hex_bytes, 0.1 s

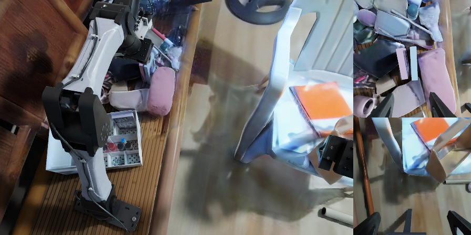R 356 501 125, 14 89 43, 94 2 -33, 92. L -115 633 481, 14 95 28, 94 -4 -34, 51. Camera 803, 0 92 39, 100 0 0

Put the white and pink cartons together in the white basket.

80080080080080080000080D80985080B7FA7DC6FA
